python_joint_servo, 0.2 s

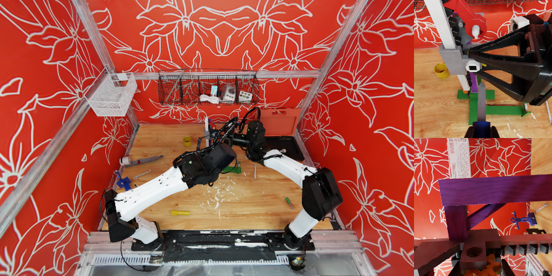R joints 29 97 70 22 -46 89, 370 32 306, 27 96 -5, -5 -4 -100, 32. L joints -61 84 89 -50 -46 -34, 277 40 316, 86 -9 -51, -12 -99 -2, 15. Camera -138 59 881, 65 1 -76, 0 -100 -1
right.servo_j([0.508, 1.687, 1.222, 0.387, -0.810, 1.554])
right.gripper.move(0.032)
left.servo_j([-1.063, 1.461, 1.546, -0.881, -0.795, -0.600])
left.gripper.move(0.015)

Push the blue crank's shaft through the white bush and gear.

right.servo_j([0.496, 1.681, 1.228, 0.389, -0.824, 1.554])
right.gripper.move(0.000)
left.gripper.move(0.000)
